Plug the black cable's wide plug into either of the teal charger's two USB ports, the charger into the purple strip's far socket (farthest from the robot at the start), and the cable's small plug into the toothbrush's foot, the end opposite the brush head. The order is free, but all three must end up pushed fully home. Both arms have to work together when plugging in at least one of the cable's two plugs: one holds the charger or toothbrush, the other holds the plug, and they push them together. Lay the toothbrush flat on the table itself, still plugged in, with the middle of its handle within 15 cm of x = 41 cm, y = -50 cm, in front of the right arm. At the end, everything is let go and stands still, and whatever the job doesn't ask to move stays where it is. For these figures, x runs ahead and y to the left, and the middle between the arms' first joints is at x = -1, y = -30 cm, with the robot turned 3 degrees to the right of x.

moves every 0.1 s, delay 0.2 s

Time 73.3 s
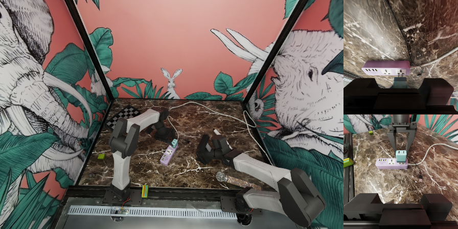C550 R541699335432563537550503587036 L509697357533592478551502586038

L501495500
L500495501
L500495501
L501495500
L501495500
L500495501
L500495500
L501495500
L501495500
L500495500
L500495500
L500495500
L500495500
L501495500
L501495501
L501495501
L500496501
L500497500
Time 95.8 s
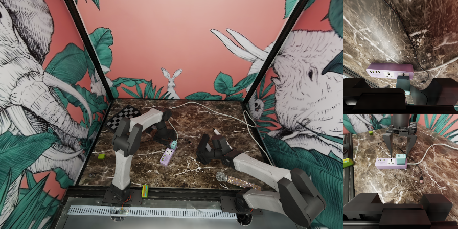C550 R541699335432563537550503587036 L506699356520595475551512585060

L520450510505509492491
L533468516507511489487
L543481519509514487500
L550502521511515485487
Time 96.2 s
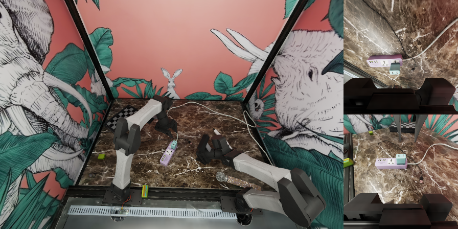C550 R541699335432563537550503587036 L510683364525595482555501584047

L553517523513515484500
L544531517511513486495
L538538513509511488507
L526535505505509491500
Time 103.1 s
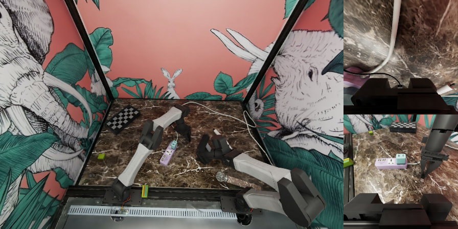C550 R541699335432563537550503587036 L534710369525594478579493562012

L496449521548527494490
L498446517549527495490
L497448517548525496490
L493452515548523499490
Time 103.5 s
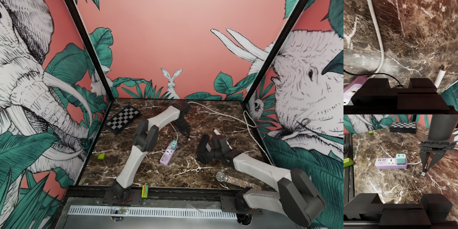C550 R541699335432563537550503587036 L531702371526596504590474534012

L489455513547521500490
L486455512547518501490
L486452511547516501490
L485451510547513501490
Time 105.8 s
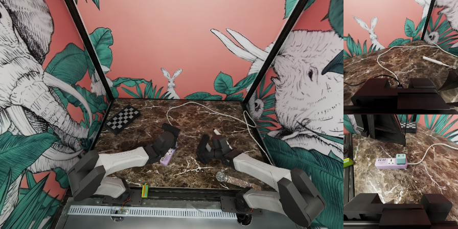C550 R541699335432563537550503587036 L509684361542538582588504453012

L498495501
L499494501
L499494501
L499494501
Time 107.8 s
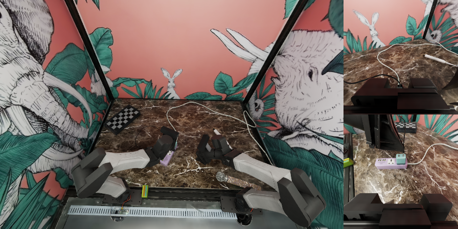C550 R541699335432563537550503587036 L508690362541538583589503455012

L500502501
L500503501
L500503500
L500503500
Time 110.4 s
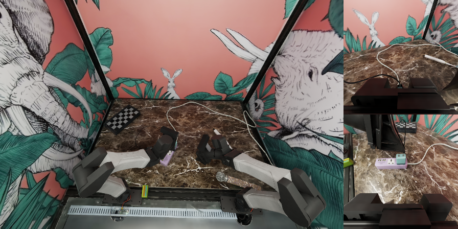C550 R541699335432563537550503587036 L508691362541538583589501455012

L501503500
L500504499
L499505499
L499505498
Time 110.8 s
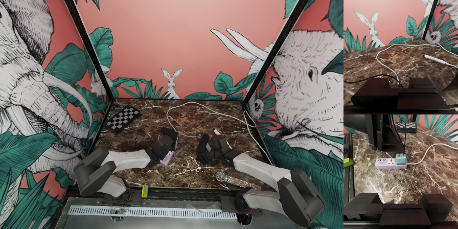C550 R541699335432563537550503587036 L508692362541537583589501455012

L499505498
L498505498
L498506498
L498506498
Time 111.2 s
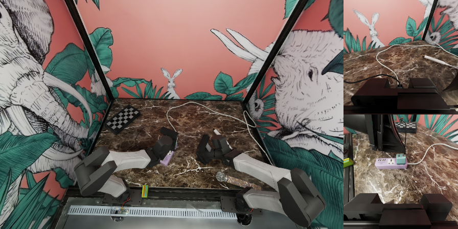C550 R541699335432563537550503587036 L509692363542536584589500455012

L498505498
L498505498
L498505498
L498505498
L498505498
L498505498
L498505498
L498505498
L498505498
L498505498
L499505498
L499505498
L498505498
L498505499
L498504498
L498503497500500501490
L497502497
L496501497
L496503498
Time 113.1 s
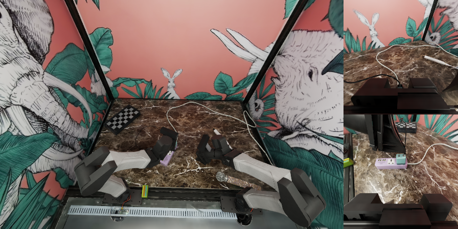C550 R541699335432563537550503587036 L509692363542535584589500455012

L496504498
L496504498
L497504498
L497504498
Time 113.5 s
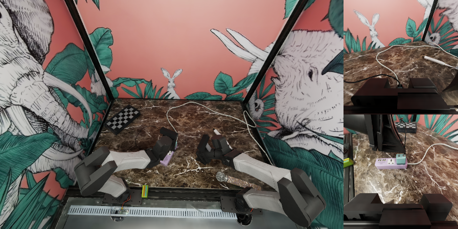C550 R541699335432563537550503587036 L508692363542534584589500455012

L497504498
L497504498
L497504498
L497504498
L497504498
L497504498
L497504498
L497504498
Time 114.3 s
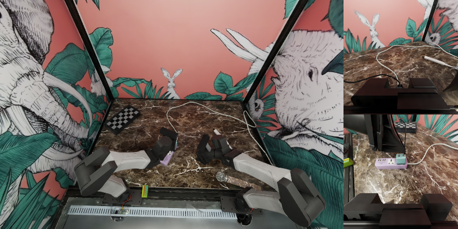C550 R541699335432563537550503587036 L508692363542534584590500455012

L498504498
L498504499
L498504499
L498504499
L499503499
L499504499
L499504499
L499504499
L499503499
L499503499
L499503499
L499502499500501501490
L499502498
L499501498
L499503498
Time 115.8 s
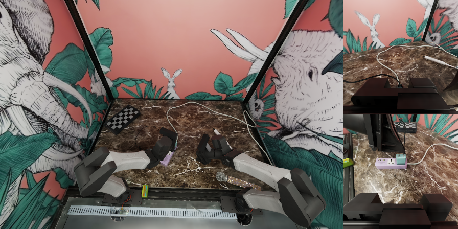C550 R541699335432563537550503587036 L508692362542534584590500455012

L499504498
L499504499
L499504499
L500504499
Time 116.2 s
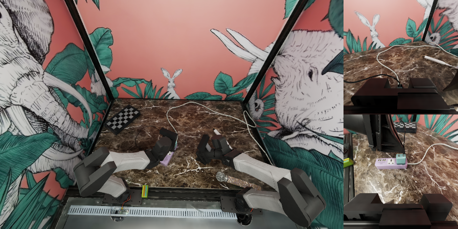C550 R541699335432563537550503587036 L508692362542534584589501455012

L499504499
L499504499
L500504499
L500504499
L499504499
L499504499
L499504499
L500504499
L500504499
L500504499
L500504499
L500504499
L500503499
L499503499
L499503499
L499503499
L499503499
L499502499
L499502499499501502490
L499501498
L499503498
L499504499
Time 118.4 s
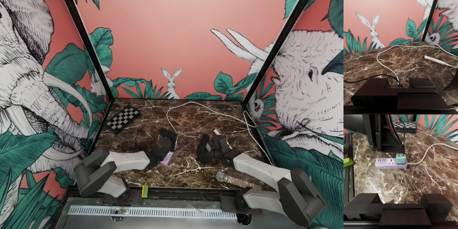C550 R541699335432563537550503587036 L508692362542534584589501455012

L499504499
L499504499
L500504498
L499504498
L499504499
L499504499
L499504499
L499504498
L500504498
L500504498
L499504499
L499503499
L499503499
L499504498
L500503498
L500503498
L499503499
L499504499
L499503499
L500502499
L500500499
L500496499498501502490
L500492500498501502490
L500487500498501503490
L502482501
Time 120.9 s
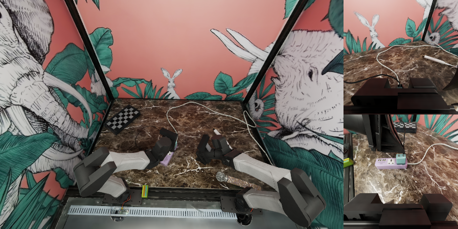C550 R541699335432563537550503587036 L508692362542535584589502454012

L502478501
L503474502
L504475503503500496490
L507476505504500495490
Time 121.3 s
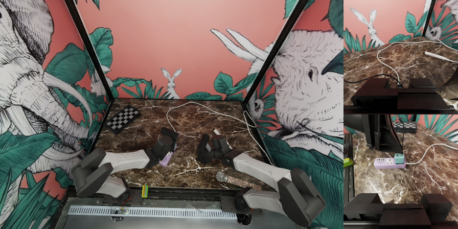C550 R541699335432563537550503587036 L506692360541541582588505453012

L508478506505500494490
L509479507505500493490
L509481507505499493490
L509483507505499493490
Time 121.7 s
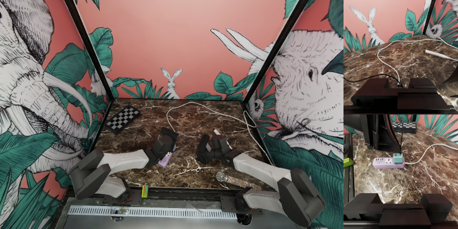C550 R541699335432563537550503587036 L505693360540543581588506453012

L509485507505500493490
L508487507505500493490
L508488507505500493490
L509488507505499493490
L509488506504499494490
L508488506504499494490
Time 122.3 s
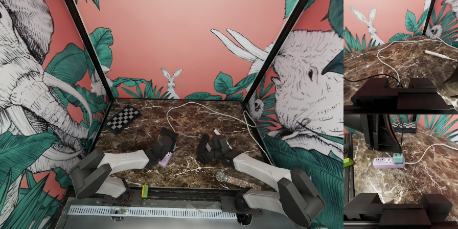C550 R541699335432563537550503587036 L506693360541542581588506453012

L506487506503499494490
L506487506503500494490
L507487506503500494490
L507487505504500495490
L507487505504500495490
L507487505504500494490
L507487505504499494490
L507487505503499495490
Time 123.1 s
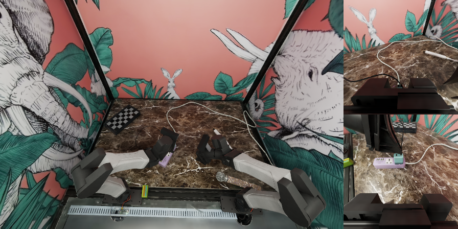C550 R541699335432563537550503587036 L506693360541541582588506453012

L507487505503499495490
L506487506503499495490
L507487506503500495490
L507487506503500495490
L507487505503500495490
L507487505503500495490
L507487505503500495490
L507487505503500495490
L507487505503500495490
L507487505503500495490
L507487505503500495490
L507487505503500495490
L507487505503500495490
L506487504503500495490
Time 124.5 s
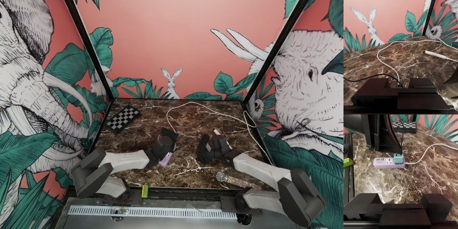C550 R541699335432563537550503587036 L506693360541541582588506453012

L506488504503500495490
L506488504503499496490
L506488504503499496490
L505488504503499496490
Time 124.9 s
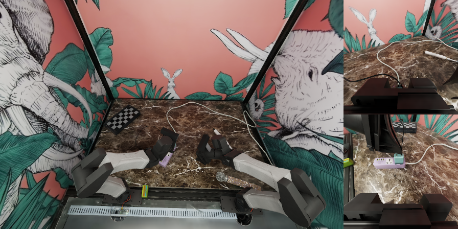C550 R541699335432563537550503587036 L506693360541540582588505453012

L504488504503499496490
L504488504503499496490
L504488504503499496490
L504488504503499496490
L505488504503500496490
L496509496497500503490
L487531489492501510490
L478547481487501516490
L469564472482502522490
L455581461476502529490
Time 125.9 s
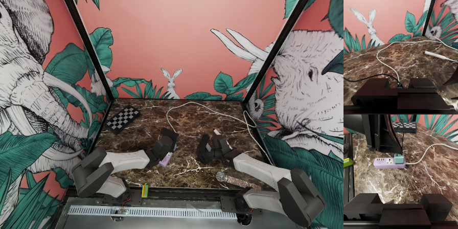C550 R541699335432563537550503587036 L507693360541540582588505453012

L442598449470503536490
L430608439466503541490
L418617429461504546490
L419614431462504545490
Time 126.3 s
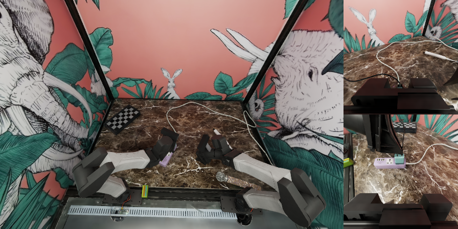C550 R541699335432563537550503587036 L507693361541540582588505453012

L419613431462504545490
L420611431463504544490
L422606432464504543490
L441584449472503533490
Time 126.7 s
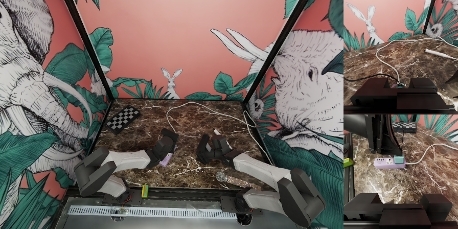C550 R541699335432563537550503587036 L506696360540542581588506453013

L461562466481502523490
L475541478488501515490
L487522489494501507490
L493512494497500504490
L498501499500500500490
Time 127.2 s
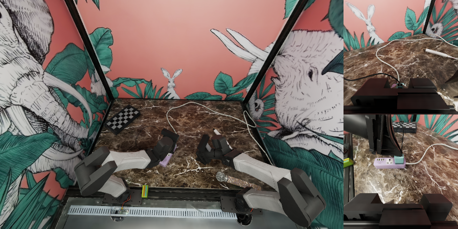C550 R541699335432563537550503587036 L506696360541542581588506453012

L499499500501500499490
L499497500
L500497500
L499498500
L499498500
L500498500
L500498500
L499498500
L499498500
L499498500
L499498500
L499498500
L499498500
L499498500
L500498500
L500498500501500500529
L500498500500500500529
L500497500500500500526
L500495500500500500505
L500493501
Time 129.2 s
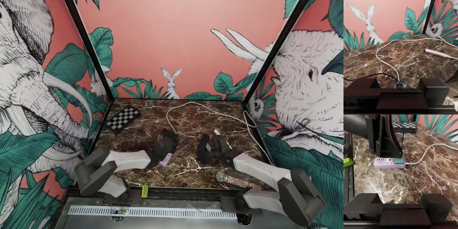C550 R541699335432563537550503587036 L506696360541542581588506453039

L500491501
L497493498499500502500
L494495496497499504500
L491490494496499505500
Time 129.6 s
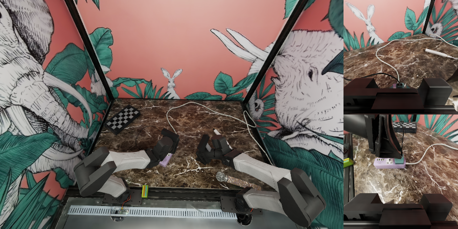C550 R541699335432563537550503587036 L506696360541543581588506453040

L490484493496498506500
L487476487497497504500
L483472482498497504500
L480472476499496503500
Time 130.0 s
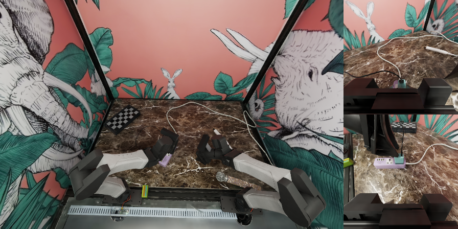C550 R541699335432563537550503587036 L503694358539547579588508452040

L480473474500497502500
L484475477500497500500
L488476482501497499500
L494479489501498498500
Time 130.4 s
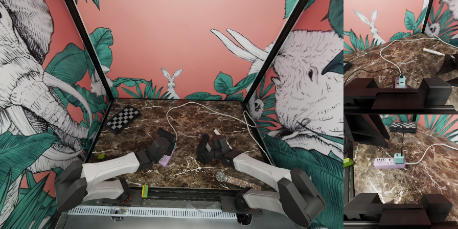C550 R541699335432563537550503587036 L500684351540545580587508452040

L499480494502499497500
L500485498501499497500
L500489500
L500491500
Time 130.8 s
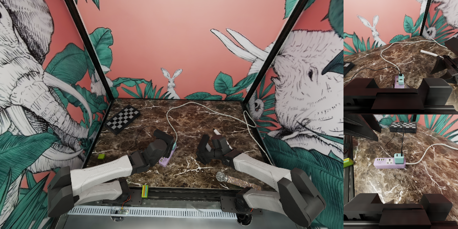C550 R541699335432563537550503587036 L499679347541543580587507451040

L500491500
L500491500
L501491500
L501491500
L501491501
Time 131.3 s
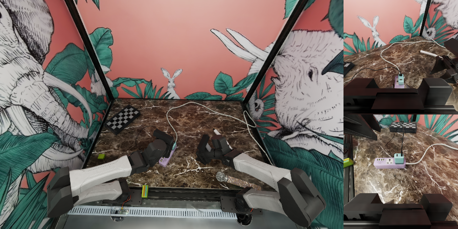C550 R541699335432563537550503587036 L498679346542543580587507451040

L501491501
L501491501
L501491501
L501491501
L501491501
L500494500
L499498500
L498501499
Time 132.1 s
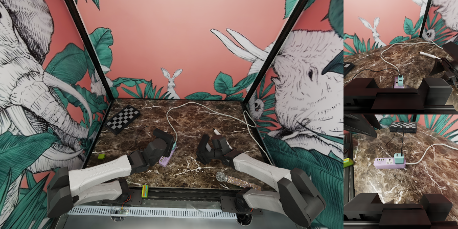C550 R541699335432563537550503587036 L499677347542542580587505452040

L498501500
hold
hold
hold
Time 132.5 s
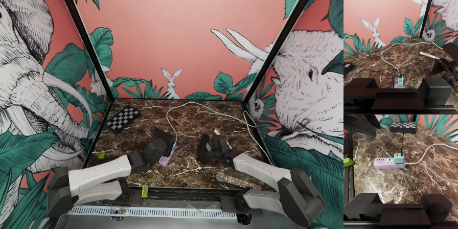C550 R541699335432563537550503587036 L499677347542542581588505452040

hold
hold
hold
hold
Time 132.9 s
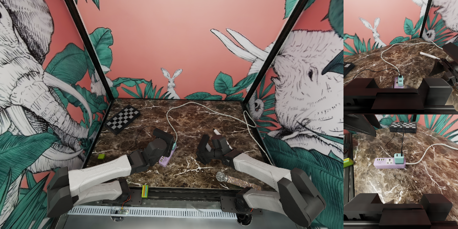C550 R541699335432563537550503587036 L499676347542542581588505452040

hold
hold
hold
hold
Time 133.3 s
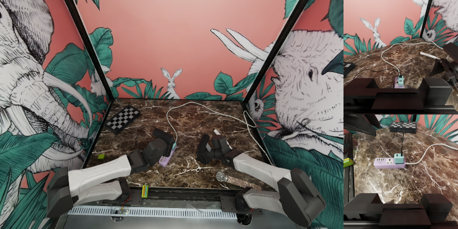C550 R541699335432563537550503587036 L499676347541542581588505452040

hold
hold
hold
